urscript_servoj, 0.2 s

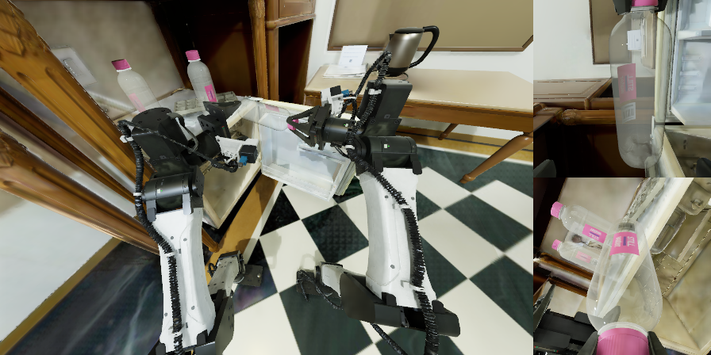R joints -1 73 101 -38 -64 52, 277 -17 518, 43 90 -8, 41 -28 -87, 29. L joints 18 55 87 -29 49 89, 255 116 532, 85 -52 3, 4 0 -100, 94. Camera -91 -4 722, 65 12 -75, 12 -99 -6
servoj([-0.0090, 1.2746, 1.7651, -0.6717, -1.1197, 0.8989]) # right
rq_move(175) # right
servoj([0.3066, 0.9553, 1.5184, -0.5076, 0.8587, 1.5542]) # left
rq_move(1) # left

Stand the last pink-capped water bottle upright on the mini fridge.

servoj([-0.0124, 1.2663, 1.7420, -0.6542, -1.1205, 0.9069]) # right
rq_move(255) # right
servoj([0.2360, 1.0069, 1.5011, -0.5327, 0.7812, 1.5548]) # left
